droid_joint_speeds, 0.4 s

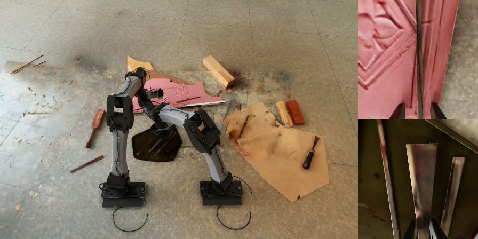R joints 46 120 87 -56 0 84, 273 54 31, 1 1 -100, -63 -78 -2, 17. L joints -6 137 117 -66 11 69, 471 145 40, 4 -19 -98, -97 -23 1, 30. Camera -188 -6 980, 51 -3 -86, -2 -100 2

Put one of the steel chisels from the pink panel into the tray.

[0.00, 0.00, -0.01, 0.00, 0.00, 0.00, 1.00, 0.00, 0.00, 0.01, 0.00, 0.00, 0.00, 0.67]
